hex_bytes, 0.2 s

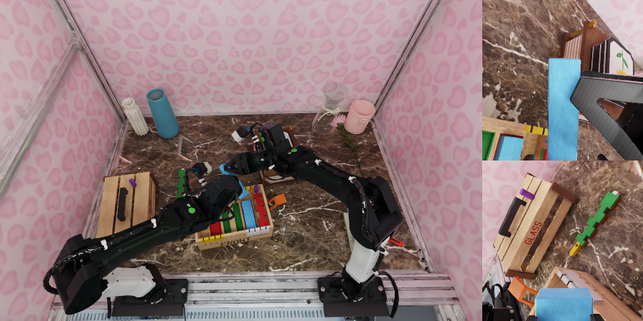R -48 737 467, -87 48 9, 44 70 56, 33. L -46 743 412, 25 57 78, 70 -67 26, 40. Camera 940, -2 83 55, 100 2 0

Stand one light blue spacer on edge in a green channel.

8008008007FA7FA807FFF7FC8027FE800800800909
